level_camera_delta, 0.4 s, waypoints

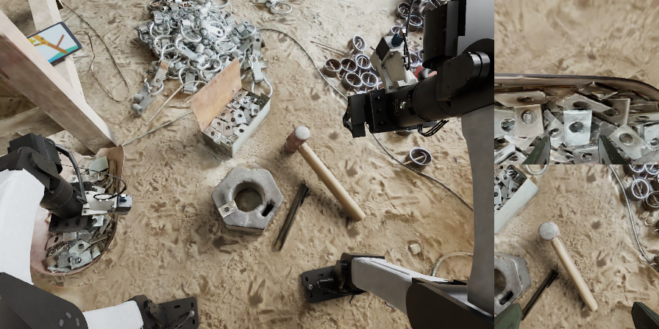R 232 403 276, -8 91 42, 99 1 16, 92. L -366 598 132, -11 99 -8, 15 -6 -99, 43. Camera 682, 0 91 41, 100 0 0

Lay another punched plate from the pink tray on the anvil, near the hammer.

R500500500 L502507497501500501501
